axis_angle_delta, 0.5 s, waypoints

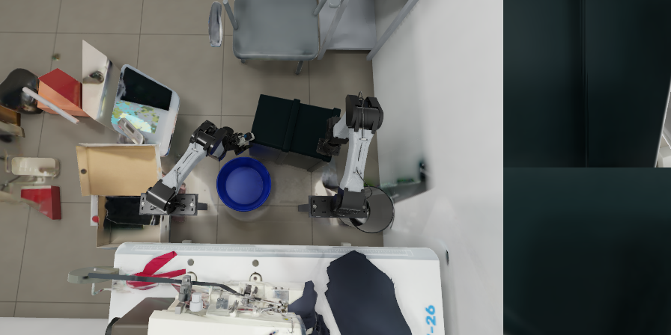R -339 -24 344, -28 77 -57, 94 34 0, 46. L -274 356 434, 3 10 -99, 24 96 11, 0. Camera 18 -6 1705, -16 0 -99, -2 100 0

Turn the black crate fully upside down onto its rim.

right position: 0.0 0.6 0.5; rotation: -0.87 -0.49 0.02 0.1; gripper: 4.5
left position: 0.0 0.6 -0.4; rotation: 0.00 -0.12 0.99 1.9
